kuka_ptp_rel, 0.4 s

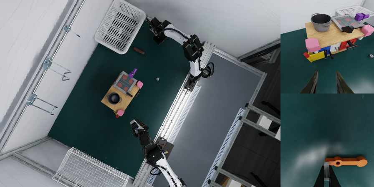R joints -20 120 89 -60 0 2, 366 -436 31, -1 1 -100, -39 -92 0, 8. L joints -29 46 41 -26 -1 -4, 259 167 224, 77 -39 -50, -45 -89 0, 35. Camera 286 43 1378, 2 -4 -100, -89 -46 0

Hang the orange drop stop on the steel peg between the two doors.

R: PTP_REL {A1 0.01, A2 -1.62, A3 4.86, A4 -6.31, A5 -0.02, A6 0.01}
R: GRIP(0.0)
L: GRIP(36.0)
